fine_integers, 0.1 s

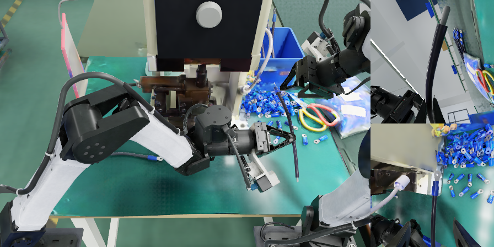R 299 -289 214, 36 44 -82, 7 -89 -45, 53. L 196 -269 159, 4 -100 4, 44 -2 -90, 6. Camera -252 -15 708, 67 -2 -74, -2 -100 2
29890,-28886,21390,-26196,203,-5105,5328,19572,-26940,15898,3970,19166,-19800,636

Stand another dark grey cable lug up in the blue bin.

30734,-28148,19211,-26106,918,-4921,5380,19572,-26940,15892,3957,19146,-19821,0
